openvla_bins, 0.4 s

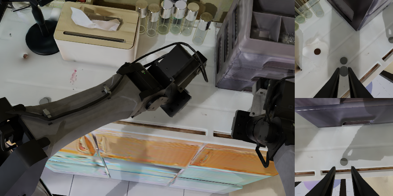R 246 69 715, 3 1 100, 98 20 -3, 39. L 70 -10 719, 34 3 94, 66 70 -26, 22. Camera 706, 6 -40 -92

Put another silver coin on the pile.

128 129 135 128 128 128 110 134 127 140 132 133 126 42
